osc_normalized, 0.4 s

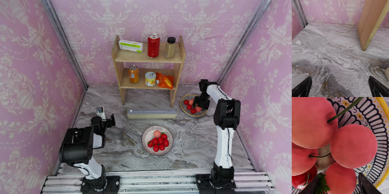R 468 -332 41, 4 0 -100, -41 -91 -1, 60. L 385 333 81, 93 3 -36, 5 -100 5, 94. Camera -135 73 885, 65 -1 -76, -2 -100 0

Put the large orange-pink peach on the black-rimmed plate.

[-0.001, 0.000, 0.002, 0.000, 0.000, 0.000, -0.28, 0.000, 0.000, 0.000, 0.000, 0.000, 0.000, -1.00]
